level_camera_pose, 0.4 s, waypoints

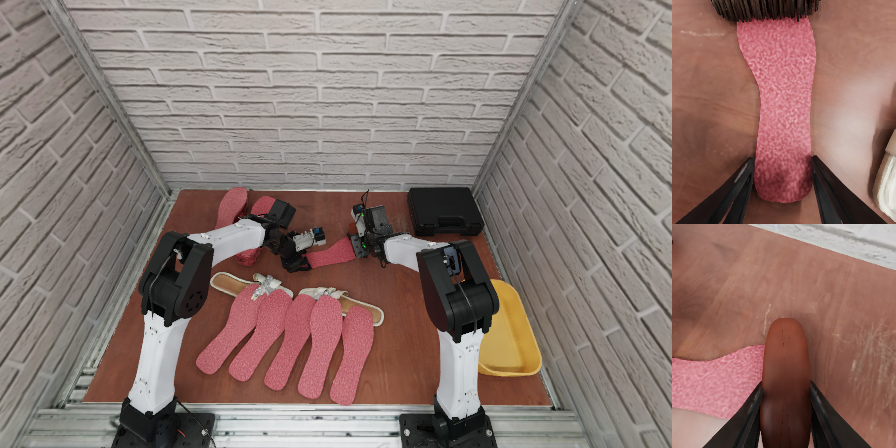R 86 761 550, -21 76 62, 93 -4 36, 43. L -89 787 494, 46 87 15, 30 1 -95, 56. Camera 802, 1 78 63, 100 -1 0
R522690387479576562593496536043 L478697373546587515530501405056

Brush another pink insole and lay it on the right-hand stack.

R535690392481578559592494538028 L478697373546587515530501405045
